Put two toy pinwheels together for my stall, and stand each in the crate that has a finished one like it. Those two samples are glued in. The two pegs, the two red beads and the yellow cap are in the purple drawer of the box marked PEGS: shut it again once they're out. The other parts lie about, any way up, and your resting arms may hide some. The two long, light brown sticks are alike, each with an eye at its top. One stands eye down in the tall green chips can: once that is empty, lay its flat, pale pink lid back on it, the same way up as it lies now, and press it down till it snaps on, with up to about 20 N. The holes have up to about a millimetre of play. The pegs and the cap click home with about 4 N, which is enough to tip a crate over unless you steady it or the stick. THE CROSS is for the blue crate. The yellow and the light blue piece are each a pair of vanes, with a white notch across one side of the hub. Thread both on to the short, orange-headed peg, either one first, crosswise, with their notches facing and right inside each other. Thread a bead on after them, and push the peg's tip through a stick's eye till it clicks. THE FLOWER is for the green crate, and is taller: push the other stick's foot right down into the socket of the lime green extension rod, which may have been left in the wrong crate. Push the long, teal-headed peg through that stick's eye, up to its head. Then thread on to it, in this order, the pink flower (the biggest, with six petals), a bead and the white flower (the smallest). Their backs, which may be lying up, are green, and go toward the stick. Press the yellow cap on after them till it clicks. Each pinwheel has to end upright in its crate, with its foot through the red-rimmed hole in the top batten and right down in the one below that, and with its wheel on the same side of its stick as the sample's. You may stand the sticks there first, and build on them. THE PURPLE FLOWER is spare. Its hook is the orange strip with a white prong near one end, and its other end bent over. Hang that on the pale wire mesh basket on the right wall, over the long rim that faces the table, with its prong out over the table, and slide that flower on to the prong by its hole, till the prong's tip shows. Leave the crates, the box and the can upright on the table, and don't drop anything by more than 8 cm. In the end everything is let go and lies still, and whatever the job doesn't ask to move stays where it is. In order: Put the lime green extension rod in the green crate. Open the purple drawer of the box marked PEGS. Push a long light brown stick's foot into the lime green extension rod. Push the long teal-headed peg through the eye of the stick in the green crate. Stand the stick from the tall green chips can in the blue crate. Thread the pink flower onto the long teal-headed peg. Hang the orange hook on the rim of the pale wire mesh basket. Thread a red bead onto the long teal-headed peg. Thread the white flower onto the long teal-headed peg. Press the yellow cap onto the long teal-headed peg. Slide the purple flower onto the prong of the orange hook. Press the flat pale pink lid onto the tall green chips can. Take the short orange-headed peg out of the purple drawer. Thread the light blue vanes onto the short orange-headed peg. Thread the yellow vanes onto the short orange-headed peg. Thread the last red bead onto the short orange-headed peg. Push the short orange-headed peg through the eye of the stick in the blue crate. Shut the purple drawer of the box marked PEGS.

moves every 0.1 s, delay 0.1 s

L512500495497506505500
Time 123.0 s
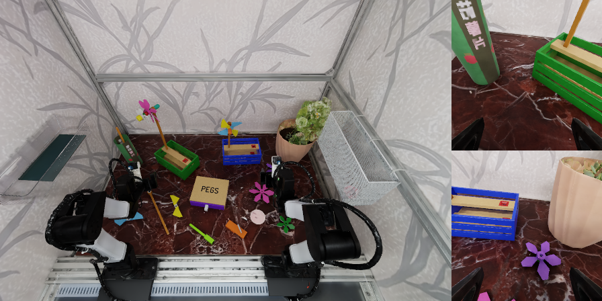C550 R557689382498537593599490506092 L404697381496540592599492508092

L524500490494511511500
L533500485492516515493
L536499482491518518493
L533505479489518519492
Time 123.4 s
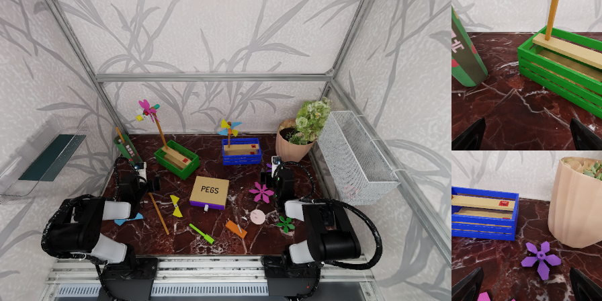C550 R557689382498537593599490506092 L414696378505544590600503494085

L531509477488518519500
L529510476488519519495
L528508477489519519500
L529505477490520519495
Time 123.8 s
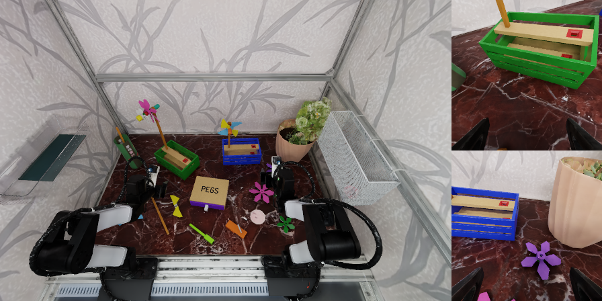C550 R557689382498537593599490506092 L425698370514555582595517472079

L529503478491521519500
L527502476492521518494
L526503476492521518500
L526502474492521518494
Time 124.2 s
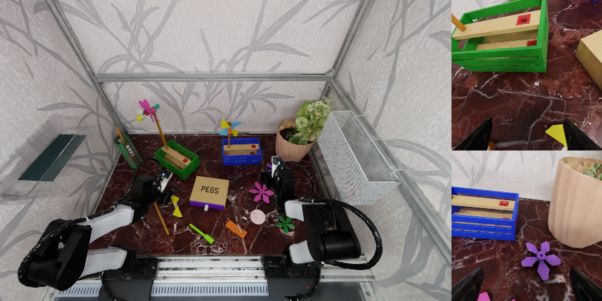C550 R557689382498537593599490506092 L435699363522564574582529450072

L526502474492521518500
L524500474492521517495
L523500474492521517500
L522500473492522516494
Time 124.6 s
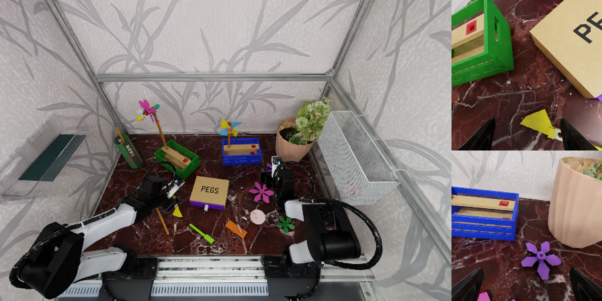C550 R557689382498537593599490506092 L445699355527573562562536431066

L523499472492522516500
L523500471492522516494
L523500471492522516500
L523502471491522516495
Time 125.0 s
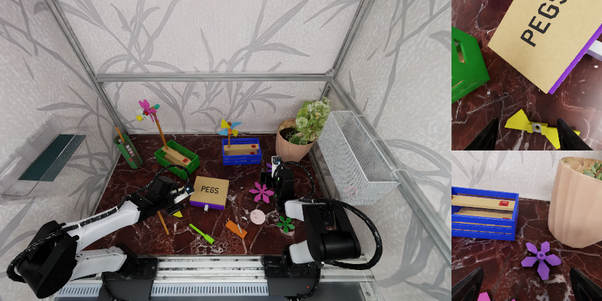C550 R557689382498537593599490506092 L454698347531581551538538416058

L522503471491522517500
L524503470491521517495
L525502470491521517500
L525503469491521517494
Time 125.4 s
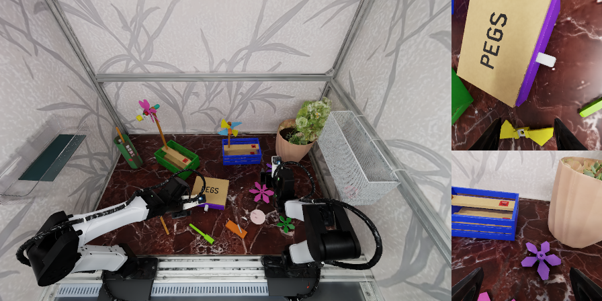C550 R557689382498537593599490506092 L464698339529588537511535407053

L524504468491521517500
L522505466492521518494
L521506464492521518500
L519507463493521519500
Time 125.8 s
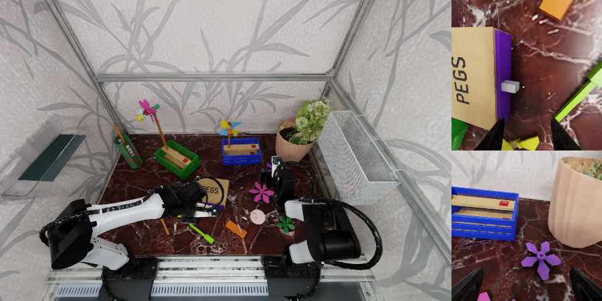C550 R557689382498537593599490506092 L474698330524594526488529405046

L516507463494521519500
L512509463495520519500
L507509467495518517500
L503508472496515515500
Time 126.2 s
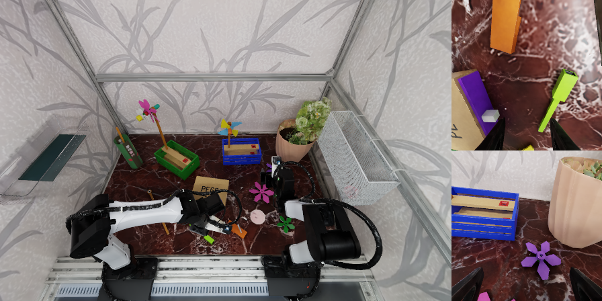C550 R557689382498537593599490506092 L484701318513598516460520411045

L498509479497511513500
L496510483498509511500
L495511486498507510500
L496509489499506508500
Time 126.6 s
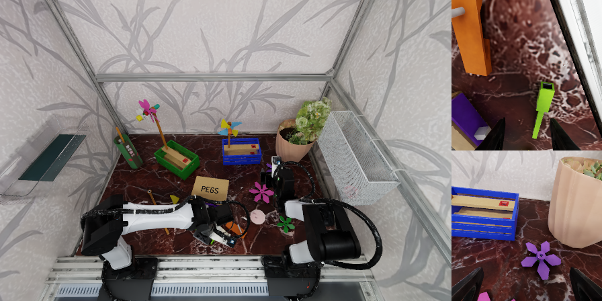C550 R557689382498537593599490506092 L486704312507599513449514415045

L497507491499505507500
L497506492499505506500
L497506493499505506500
L497506492499505507500
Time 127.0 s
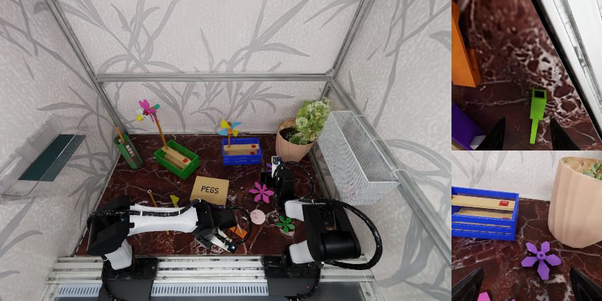C550 R557689382498537593599490506092 L486706310504599512445512418045

L497505493499504506500
L496503495499503505500
L494502497499502505500
L493501498499501505500
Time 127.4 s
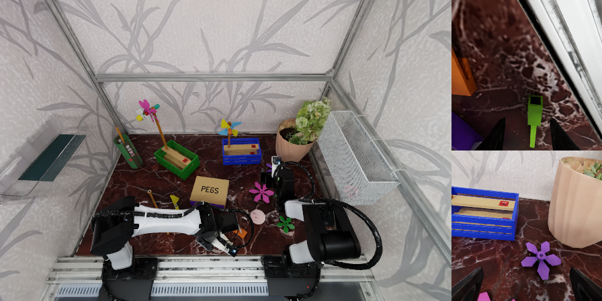C550 R557689382498537593599490506092 L487707309503599512442511419045

L493501498499501504500
L493501498499501504500
L493501498499501504500
L494501498499501504500
L496501499500500503500
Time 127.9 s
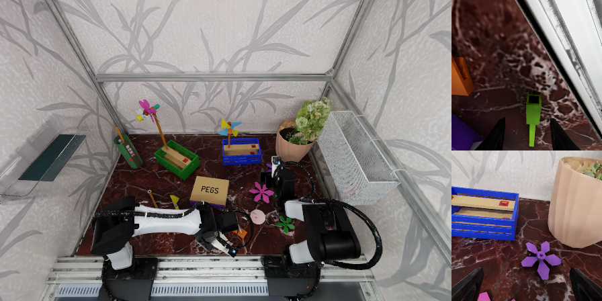C550 R557689382498537593599490506092 L486707308501599511442510419045

L498501499
hold
hold
hold
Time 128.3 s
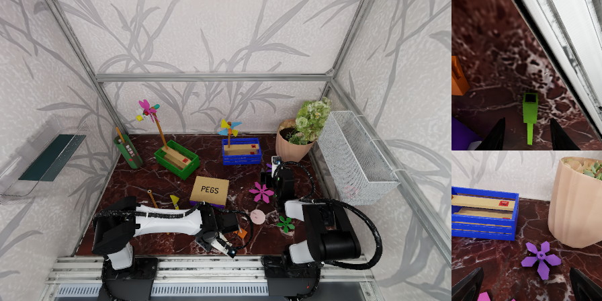C550 R557689382498537593599490506092 L485707308499599512441509420045

hold
L499507501499500502500
L497512501499499504500
L497515502498499505500
L497512502499499504500
L499509502499499503500
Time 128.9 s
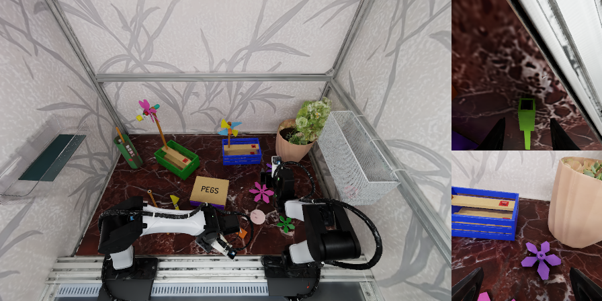C550 R557689382498537593599490506092 L484712308493599510441504420045

L500507502
L500507502499500502500
L499507502499500502500
L500508503499500503500
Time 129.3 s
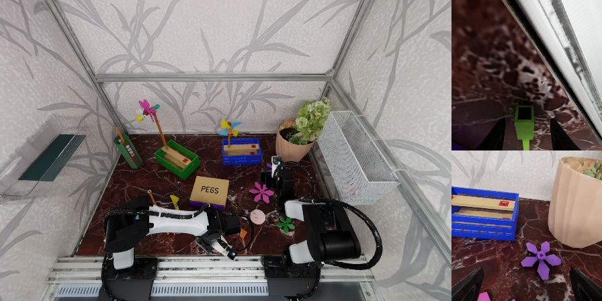C550 R557689382498537593599490506092 L484714308491599509441502420045

L499508503
L499505503
L498502502
L499501503
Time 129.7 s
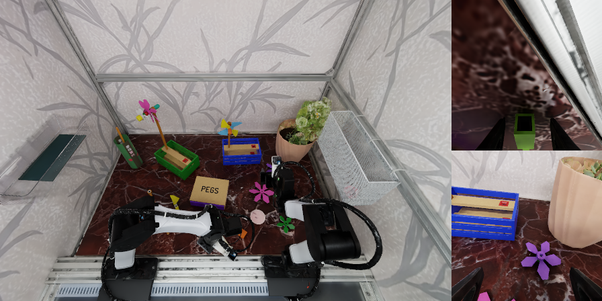C550 R557689382498537593599490506092 L484715308489599509440501420045

L499501503
L499501503
L499501503
L499501502
L499501502
hold
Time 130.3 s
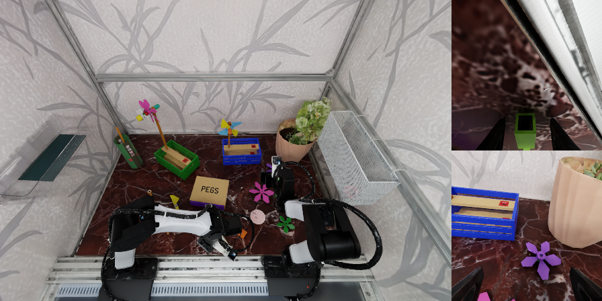C550 R557689382498537593599490506092 L484715308489599509440500420045

hold
hold
hold
hold
R486500506499497501490 L499501500500500501460
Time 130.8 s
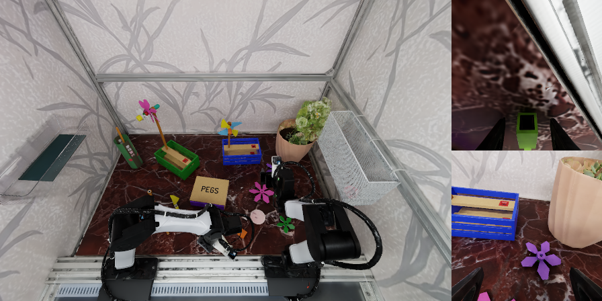C550 R557689382498537593599490506092 L484715308489599509441501420045

R472500513497494501490 L499501500500500501460
R465500518497492502495 L499501500500500501475
R460498520496491502491 L499490499500500501483
R460500517496492502491 L499479500500500500483
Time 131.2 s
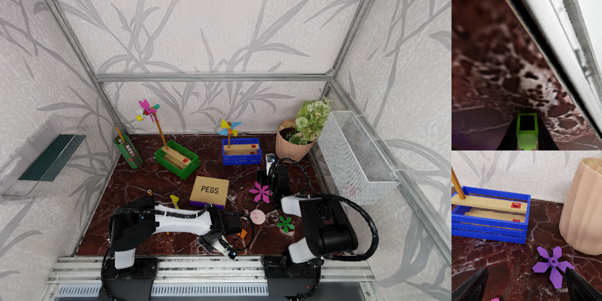C550 R548689386491539592599490514079 L484716308489599509440501420018

R460502514495492502495 L499472500500500500483
R458503512495492502490 L500464506500497495490
R458504511494493502490 L499458512501494491490
R459504510495493502495 L499455515501492488490
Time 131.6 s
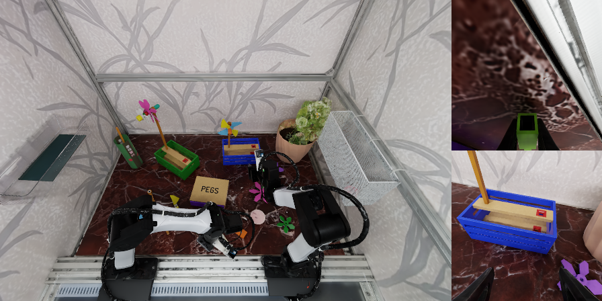C550 R534689390481543588597492525065 L483710310489599509442501418018

R458504508495493501490 L499460517501491485490
R458506506494494501490 L499467516500490484490
R459505506494494501495 L498474515500490484490
R458505504495494501491 L498479515500490483490
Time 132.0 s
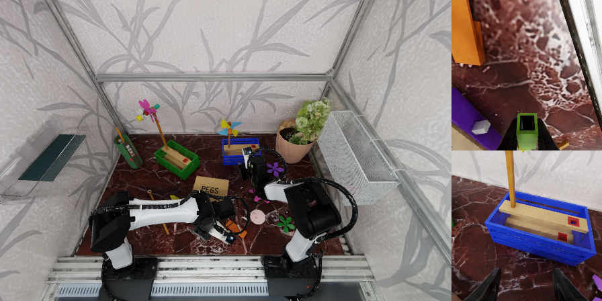C550 R520690393472546584594494534055 L482701317501599510452509413018

R458506502495494500491 L500480515501490481490
R459507501495494500495 L502480515501491481490
R458507499494494500500 L503478517503491479490
R458507498494494500500 L504477519503490478490
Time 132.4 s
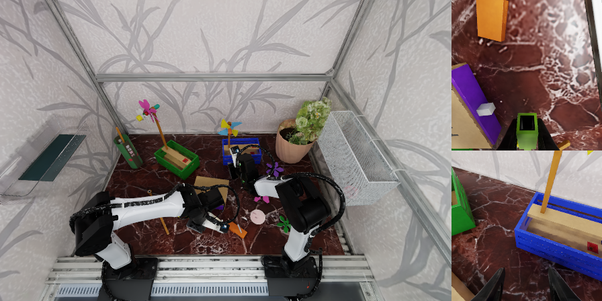C550 R506691393465549580590496542047 L478697322512599511463515408018

R459507497495495500500 L503478518504491479490
R473506498496497500500 L502476522505489477490
R488505499497500499500 L502474525507488475490
R498504501 L501471530508487473490
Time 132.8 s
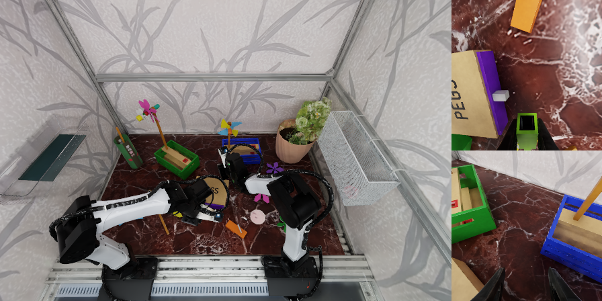C550 R496693391460552575588498548047 L474694329525595517477523405018

R499501502 L503468533509486472490
R500500503 L505466535510486471490
R499500503 L505466535510486471490
R499500503 L505464537510486471490
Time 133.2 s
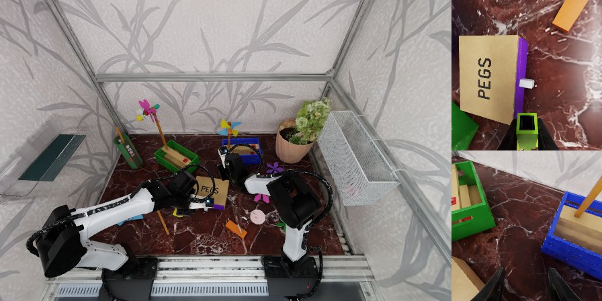C550 R497693392461552576588497547047 L471689339540587529499532405018

L506462539511486471490
L506459542511486471490
L505457543511485471490
L504455544511486471490
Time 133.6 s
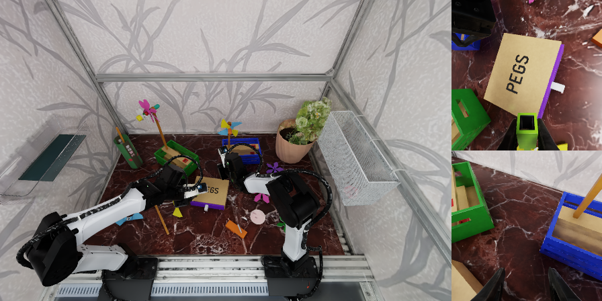C550 R497693392462553576589498546047 L468684351550576542522535409018

L503454544512486471490
L506460533510491476490
L505461533510491477490
L503462536509491477490
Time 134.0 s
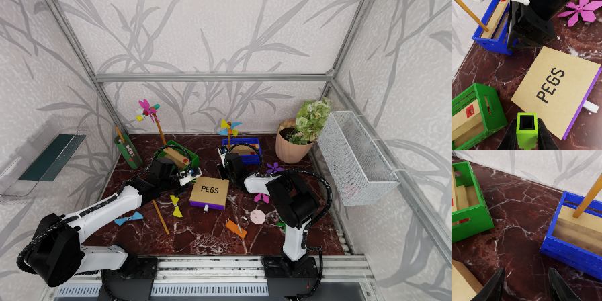C550 R497693392462553576589498546047 L466677362556563554542534416018

L502466532508492480490
L500465536508491479490
L500460538509491477490
L500460537509492479490
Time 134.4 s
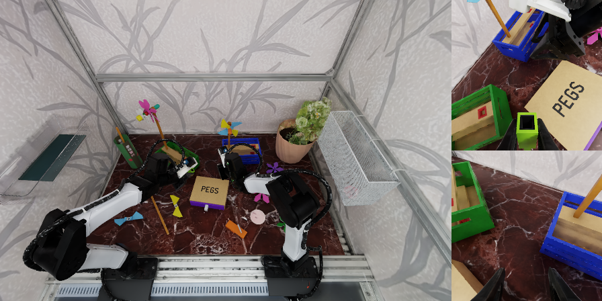C550 R496693392462553576589498546047 L464675371557555561556528422018

L497456540510492478490
L496451542512493477490
L496452539512493478490
L493454539513493477490
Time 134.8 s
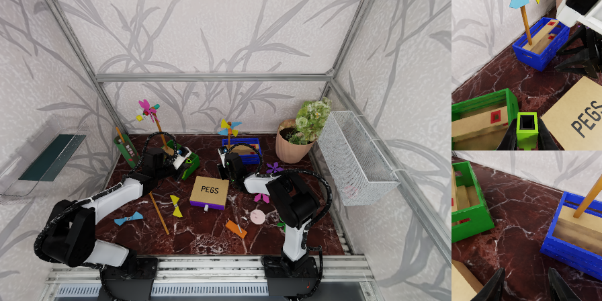C550 R496693392462553576589498546047 L459672382557546568569519430018

L492455537513494478490
L490456536513495479490
L494457528513497484490
L492458526515496487490
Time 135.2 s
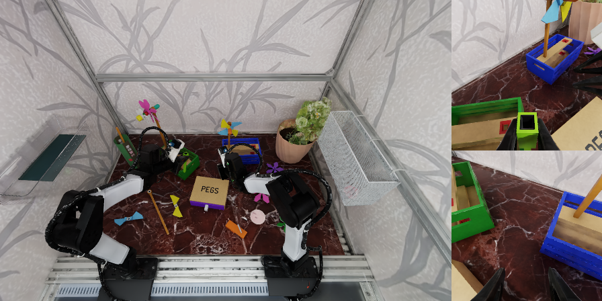C550 R496693392462553576589498546047 L457672390560537571575505434018

L490460525517495489490
L488462526518495490490
L486464525518494492490
L485464523518494494490
